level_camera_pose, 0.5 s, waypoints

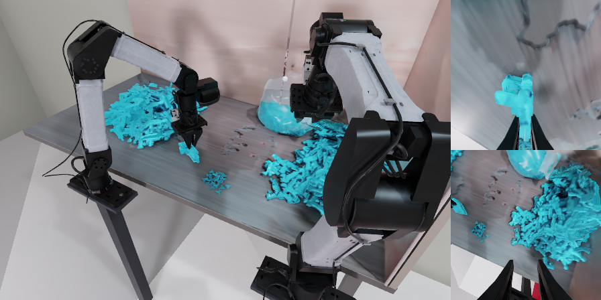R 190 334 550, 4 87 49, 100 1 -8, 33. L -115 550 735, 0 100 0, 84 0 54, 16. Camera 602, 0 62 79, 100 0 0
R547584387504587549600501492033 L471638434500600500584500554016

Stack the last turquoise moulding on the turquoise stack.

R547584387504587549600501492034 L472640434500600500585500553009
